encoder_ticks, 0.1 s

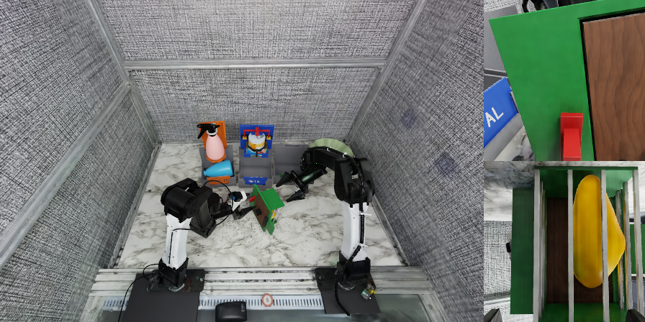R joints 7 128 94 -92 -61 52, 310 -115 117, -38 84 -40, -91 -41 1, 79. L joints -28 120 24 87 38 16, 294 31 75, 39 -91 -12, -91 -37 -17, 58. Camera -156 56 856, 66 1 -75, -1 -100 -2
2127,3509,3118,1006,1355,2636,79,1734,3410,2320,3040,2482,2227,58

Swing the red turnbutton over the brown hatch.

2127,3509,3118,1006,1355,2636,80,1732,3409,2320,3040,2478,2229,58
